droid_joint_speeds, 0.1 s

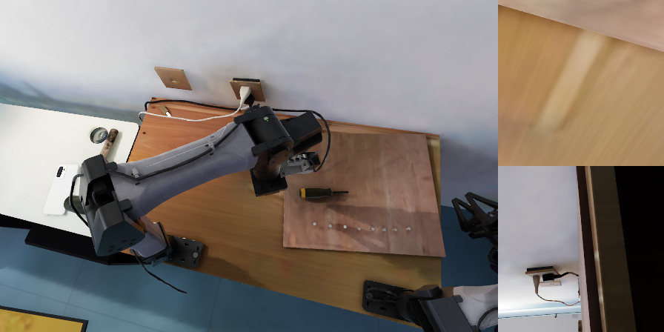R joints -58 144 71 -90 -76 -70, 276 -435 18, 71 70 -6, -9 0 -100, 50. L joints -50 103 89 -78 2 15, 206 64 126, -4 3 -100, -90 -43 3, 44. Camera 54 9 722, 29 16 -94, 21 -97 -11

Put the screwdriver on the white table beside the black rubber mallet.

[0.00, 0.00, 0.00, 0.00, 0.00, 0.00, 0.45, -0.30, 0.99, 1.47, -0.48, 0.02, 0.19, 0.46]
